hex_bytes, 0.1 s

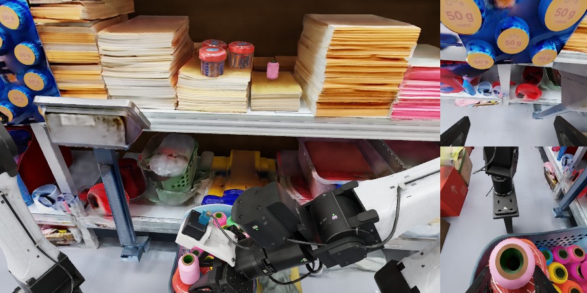R -42 417 255, -79 61 11, 14 1 99, 48. L -556 265 550, 8 56 83, 100 -6 -6, 94. Camera 305, -1 53 85, 100 2 0

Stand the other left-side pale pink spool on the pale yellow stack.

7F98017FE8008008007F3800800800800800800000
